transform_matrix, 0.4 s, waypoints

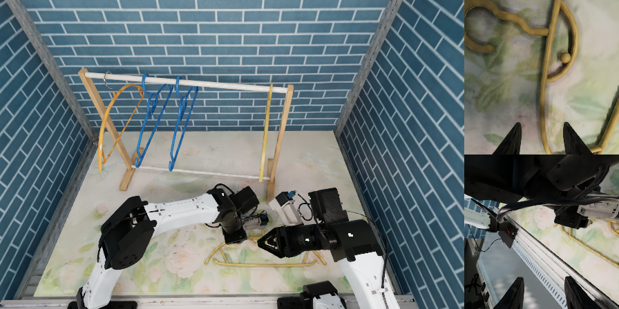R 122 -162 237, 18 75 -63, 42 -64 -65, 41. L 224 -98 38, 3 -23 -97, -99 -17 1, 42. Camera -135 -65 881, 65 -1 -76, -1 -100 1
right matrix: 0.892 0.416 0.177 0.122 0.149 -0.641 0.753 -0.162 0.427 -0.645 -0.633 0.237; gripper: 0.041
left matrix: 0.164 -0.986 0.033 0.224 -0.958 -0.167 -0.231 -0.098 0.234 0.006 -0.972 0.038; gripper: 0.042

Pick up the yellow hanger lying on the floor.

right matrix: 0.892 0.416 0.175 0.122 0.150 -0.640 0.754 -0.162 0.426 -0.646 -0.633 0.237; gripper: 0.042
left matrix: 0.159 -0.986 0.046 0.224 -0.957 -0.165 -0.238 -0.099 0.242 -0.006 -0.970 0.009; gripper: 0.027
